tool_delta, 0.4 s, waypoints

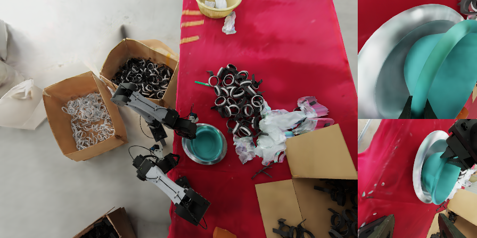R -21 960 80, 56 73 40, 60 -69 41, 58. L 87 1018 216, 54 82 -17, 75 -56 -34, 14. Camera 1103, 0 95 30, 100 0 0

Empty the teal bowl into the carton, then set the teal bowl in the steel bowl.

R500500500500500500501 L501508494498500500527
